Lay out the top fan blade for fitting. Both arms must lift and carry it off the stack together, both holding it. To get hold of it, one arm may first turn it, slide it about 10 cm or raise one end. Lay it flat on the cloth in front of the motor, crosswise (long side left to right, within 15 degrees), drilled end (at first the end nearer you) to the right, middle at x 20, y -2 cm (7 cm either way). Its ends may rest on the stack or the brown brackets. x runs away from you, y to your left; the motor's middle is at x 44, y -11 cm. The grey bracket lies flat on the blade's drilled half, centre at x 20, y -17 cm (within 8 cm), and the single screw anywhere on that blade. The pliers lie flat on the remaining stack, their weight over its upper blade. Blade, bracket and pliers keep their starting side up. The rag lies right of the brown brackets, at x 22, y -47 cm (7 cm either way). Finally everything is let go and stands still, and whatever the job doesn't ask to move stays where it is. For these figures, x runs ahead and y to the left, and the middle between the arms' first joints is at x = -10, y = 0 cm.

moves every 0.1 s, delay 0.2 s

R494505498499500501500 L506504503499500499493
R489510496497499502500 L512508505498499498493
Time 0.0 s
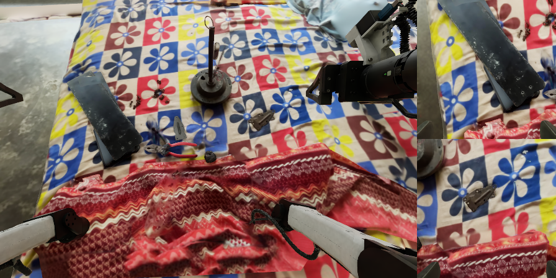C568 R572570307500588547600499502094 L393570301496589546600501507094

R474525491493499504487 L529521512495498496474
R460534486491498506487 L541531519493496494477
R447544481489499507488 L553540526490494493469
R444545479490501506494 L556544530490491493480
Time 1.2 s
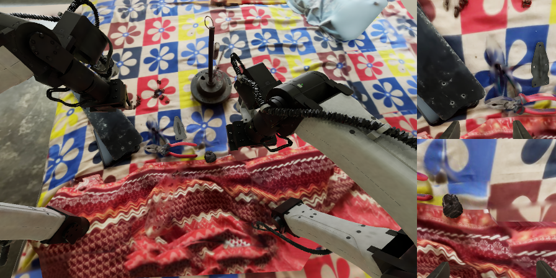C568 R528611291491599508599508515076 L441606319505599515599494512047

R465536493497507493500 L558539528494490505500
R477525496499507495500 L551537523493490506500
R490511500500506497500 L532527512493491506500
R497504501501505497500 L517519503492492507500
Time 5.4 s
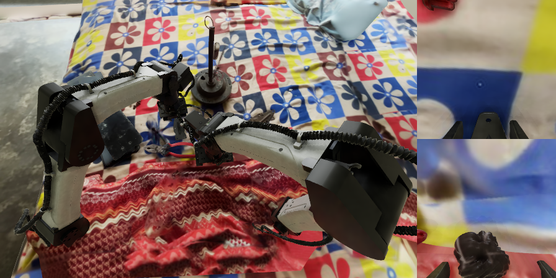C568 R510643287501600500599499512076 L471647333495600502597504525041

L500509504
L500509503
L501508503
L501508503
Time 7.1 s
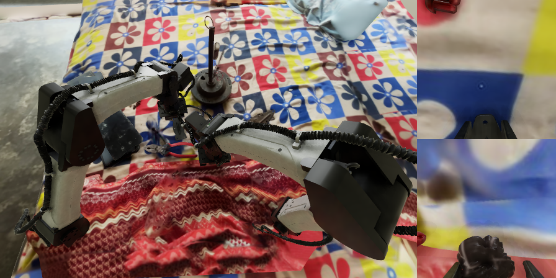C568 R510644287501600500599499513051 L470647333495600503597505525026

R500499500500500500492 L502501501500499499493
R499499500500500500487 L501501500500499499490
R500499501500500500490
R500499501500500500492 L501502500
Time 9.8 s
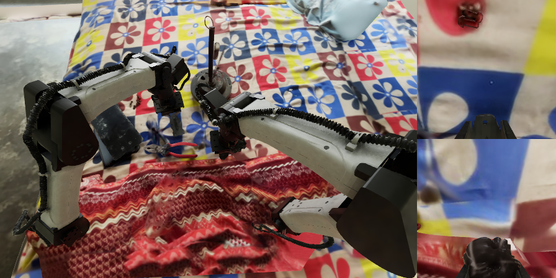C568 R523631295499600501600501508036 L464641334496600501595504531026

R583499519500491500500 L421467487506485497490
R582497521501490500500 L424471490507486497490
R580497522501490500500 L424473490507488497490
R579497527501489499500 L427476490507489497490
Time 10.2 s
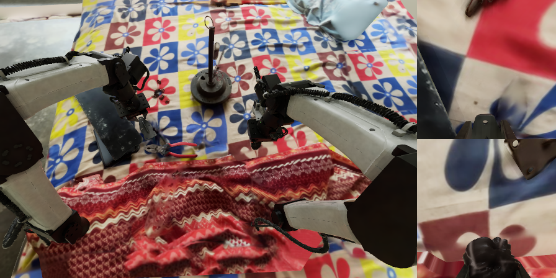C568 R552631303500600499600500504036 L434638327494600495585507552026

R579499529501490499500 L431478489507489498490
R578501527501490499500 L453488492507495499490
R576502526500491499500 L473497495506500499490
R556513518500492499500 L491497499506505500490
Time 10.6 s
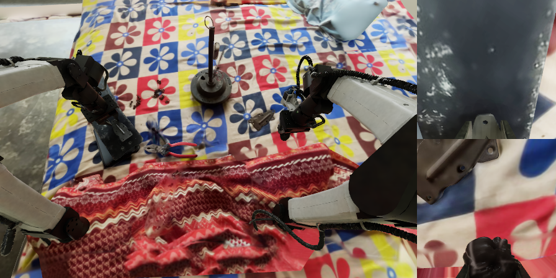C568 R580630312499600500600501506036 L408638323497600496573505568026

R536525511499492499500 L500494502506506500490
R515526503499494500500 L502491504506505500490
R507522506501495499500 L502494501505505500490
R506517506503497498500 L501497501504504500490
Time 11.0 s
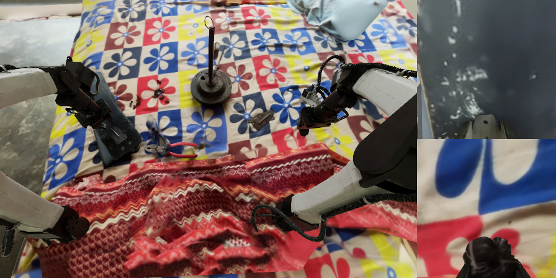C568 R598635317498600498600502509036 L404642321498600497572504569026

R504516504503498498500 L501499501504504500490
R502518502 L501499501503504500490
R502519501 L501499501503504500490
R502515502 L501499501503504500490
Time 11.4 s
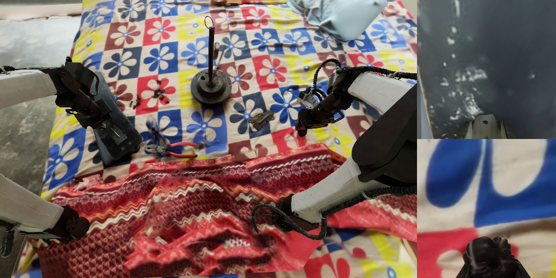C568 R599638318498600499599502513036 L404642321498600498573503569026

R502511502 L501499501503504500490
R502508502 L501499501502504500490
R502508501 L501499501502504500490
R501508500 L501499501502504500490
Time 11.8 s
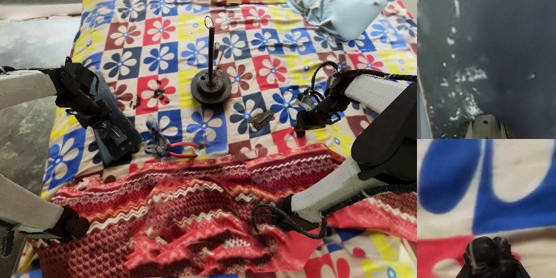C568 R599640318498600499599502513036 L404642321498600498573503569026

R501506500 L501498501502504500490
R501504500 L501499501502504500490
R501502501 L501499501502504500490
R501502500 L501499501502504500490
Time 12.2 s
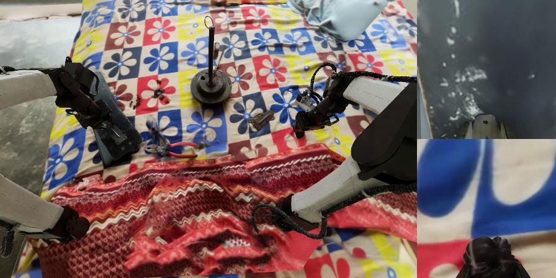C568 R599642318498600500599502513036 L404642321498600498573503569026

L501498501502504500490
L501499501502504500490
L501499501502504500490
L501499501502504500490
L501498501502504500516
L501498501502504500516
L501497500502504500512
L498497496500504502500
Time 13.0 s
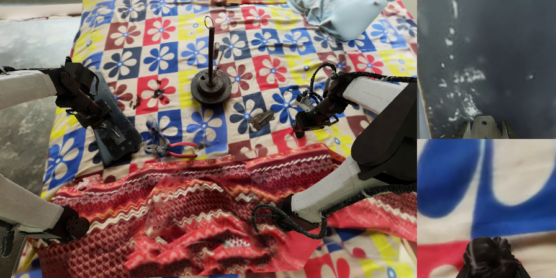C568 R599642318498600500599502513036 L405642323500600500573500568040

L498489496500504502500
L498482496500504502500
L501467495500504502500
L505452496501504502500
L511450493501512502510
L515454487500520502510
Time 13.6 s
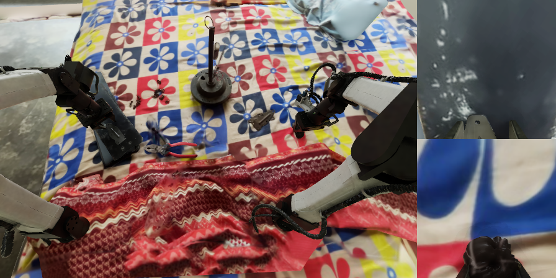C568 R599642318499600500599501513036 L405640324500600501573500568040

L532462476499538503526
L544467472499552503521
L555471468499563503516
L557476463499569503506
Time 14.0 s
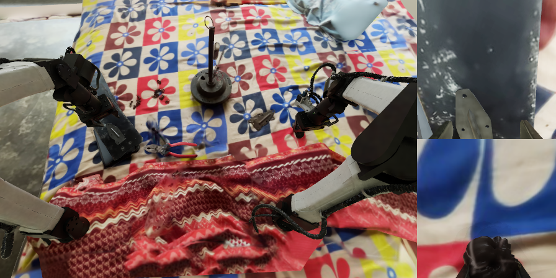C568 R599642318499600500599501513036 L412635323499600501585500553065

L556480461498571503500
L555480461498571503500
L555479463499572503500
L554479463499572502500
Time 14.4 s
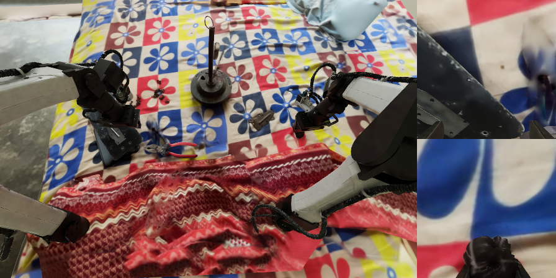C568 R599642318499600500599501513036 L433633315499600501600501490075

L553479465499572502500
L552479467500572502500
L550480472500568502500
L546485473499564503500
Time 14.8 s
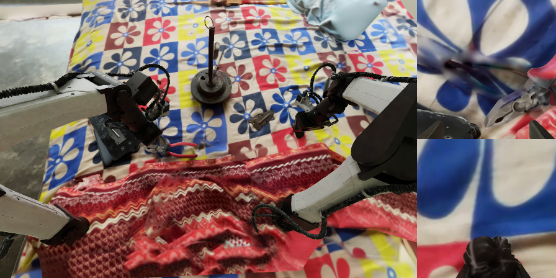C568 R599642318499600500599501513036 L454633305498600502570502428075

L530488477498550504500
L517487482498538503500
L504485487498524503500
L497485491498515503500
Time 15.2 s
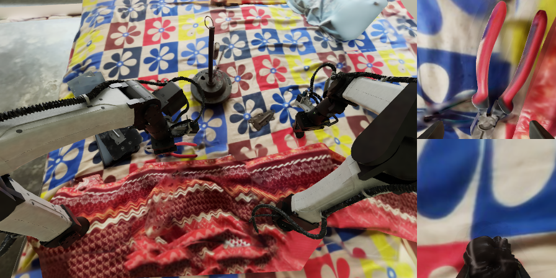C568 R599642318499600500599501513036 L471632298500600503519503402075

L495485492498509503500
L494486492498506503500
L494486492498505502500
L494486492499505502500
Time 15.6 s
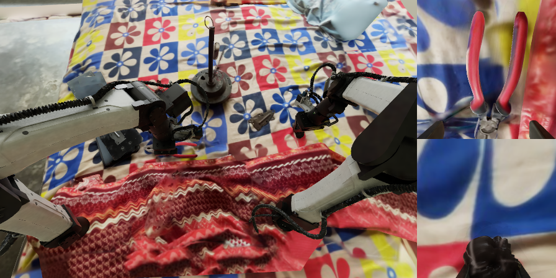C568 R599642318499600500599501513036 L473632297500600503507503400075

L494487493499504502500
L495488494499503501500
L497489496
L498491497
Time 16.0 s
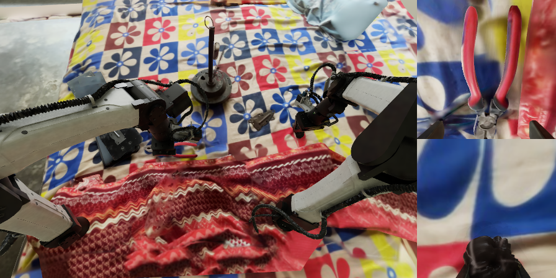C568 R599642318499600500599501513036 L472631296498600501504501400075

L500492499
L501494500
L501497500
hold
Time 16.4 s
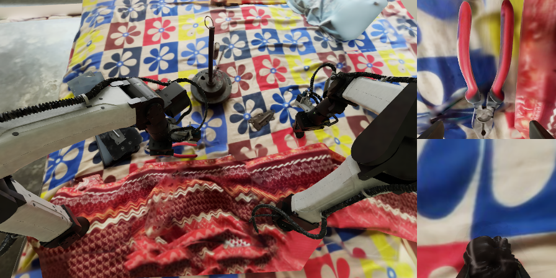C568 R599642318499600500599501513036 L471629295497600501502501400075

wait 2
L501508502
L502515502500501501500
L503527502
L503539503
L502544502
L502543504
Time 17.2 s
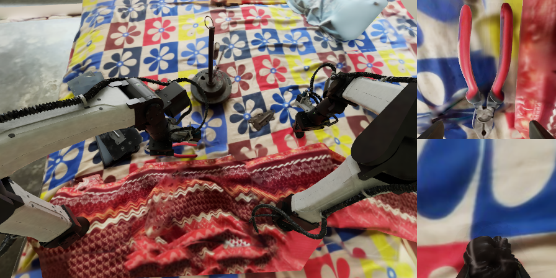C568 R599642318499600500599501513036 L471629295498600502502502400075

L503540504
L502537504
L501536503
L501535502
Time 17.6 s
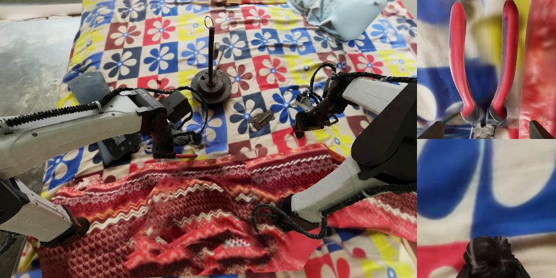C568 R599642318499600500599501513036 L471637295498600502502502400075

L500531502
L500526502
L499522501499501501488
L498521500499501502488
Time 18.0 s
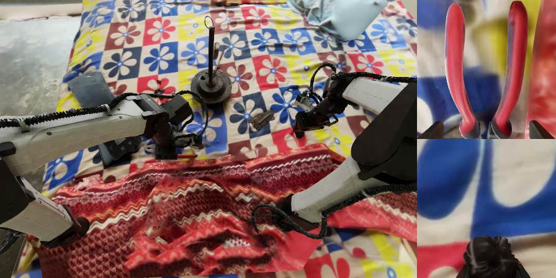C568 R599642318499600500599501513036 L472641295499600502501502400075

L498521499498500502493
L497520499
L497518499
L498511500
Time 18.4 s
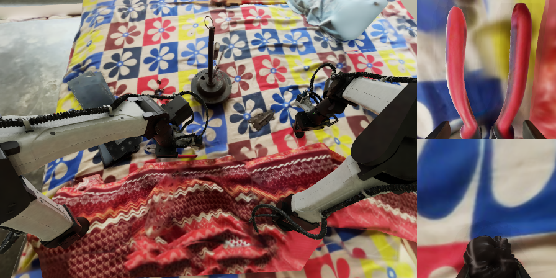C568 R599642318499600500599501513036 L472642296499600502501502400064

L500504502500500500476
L501500502501500500476
L500500500500500500485
L500500500500500500485
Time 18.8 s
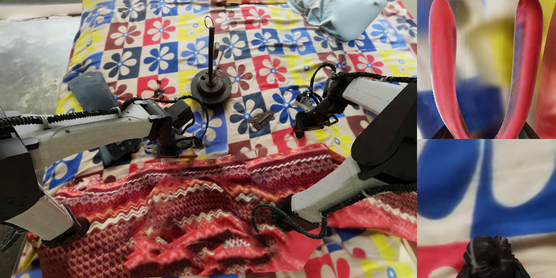C568 R599642318499600500599501513036 L472646295498600501501501400056

L499500501500500500485
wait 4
L500494500
L500488500
L500473500
L500458500
L500453500
L500453500
L497462497
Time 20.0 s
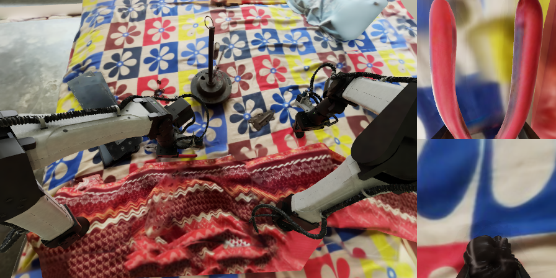C568 R599642318499600500599501513036 L472643296497600500500500400056

L497467496
L498470497
L499471499503500498490
L500471501503499497490
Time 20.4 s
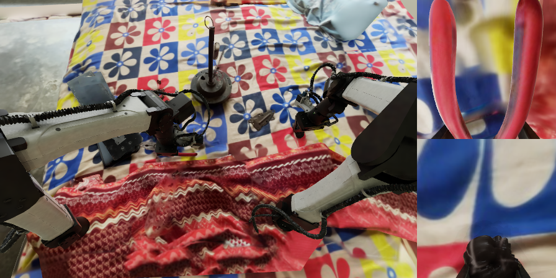C568 R599642318499600500599501513036 L472640295495600498500498400056

L500471501503499497490
L501474502503499497490
L501483501
L499494499
